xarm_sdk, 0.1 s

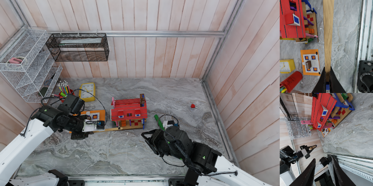R 150 -93 240, 52 68 -51, -33 -39 -86, 38. L 201 164 200, 17 -33 -93, -98 0 -18, 9. Camera -124 -62 877, 64 -1 -77, -1 -100 0
right.set_servo_cartesian([150.4, -93.3, 239.8, -120.9, 1.5, -38.0])
right.set_gripper_position(350)
left.set_servo_cartesian([200.8, 163.9, 200.1, -169.0, -19.0, -93.4])
left.set_gripper_position(85)

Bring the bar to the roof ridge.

right.set_servo_cartesian([160.4, -82.0, 277.3, -106.7, -4.1, -43.7])
right.set_gripper_position(339)
left.set_servo_cartesian([196.3, 154.0, 215.9, -163.7, -21.0, -96.2])
left.set_gripper_position(0)
